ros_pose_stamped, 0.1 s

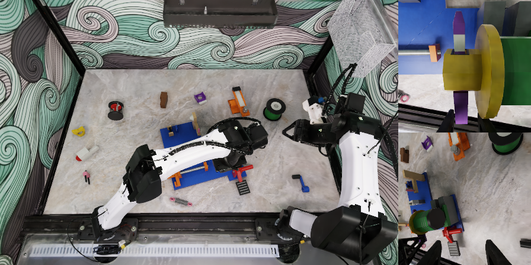R 270 -307 221, 42 41 -81, 0 -89 -45, 50. L 195 -98 123, 7 0 -100, 26 -96 1, 28. Camera -90 0 890, 48 -1 -88, 0 -100 1
right_pose: {position: {x: 0.2701, y: -0.3066, z: 0.2210}, orientation: {x: -0.950, y: 0.051, z: -0.208, w: 0.227}}
right_gripper: {position: 0.0497}
left_pose: {position: {x: 0.1948, y: -0.0979, z: 0.1231}, orientation: {x: 0.990, y: 0.134, z: 0.035, w: 0.003}}
left_gripper: {position: 0.0281}

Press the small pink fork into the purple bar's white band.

right_gripper: {position: 0.0492}
left_pose: {position: {x: 0.1874, y: -0.0881, z: 0.1449}, orientation: {x: 0.991, y: 0.130, z: 0.020, w: -0.014}}
left_gripper: {position: 0.0289}
